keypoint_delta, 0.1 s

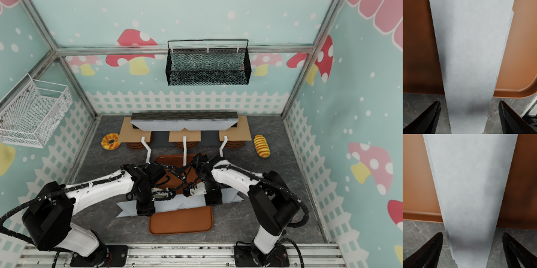R 46 850 342, 2 100 0, -15 0 99, 78. L -216 850 304, -1 100 -1, 15 -1 -99, 78. Camera 894, 0 78 63, 100 0 0

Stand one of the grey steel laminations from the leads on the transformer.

R500500500496499524504499476 L499500500496501523503501477
